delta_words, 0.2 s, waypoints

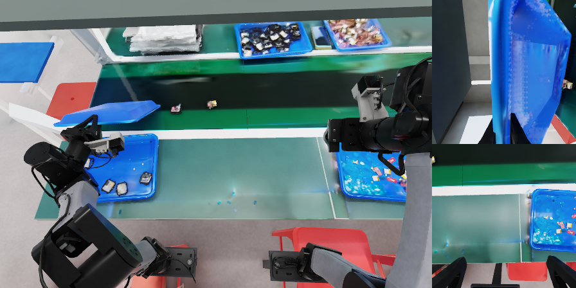R 285 470 257, 1 88 47, 100 0 -2, 92. L -373 542 364, 15 9 98, 1 100 -10, 12. Camera 772, -4 89 46, 100 4 0

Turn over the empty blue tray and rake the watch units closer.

R right 0 open 1 L right 4 down 7 near 12 tipnear 1 cw 1 close 12
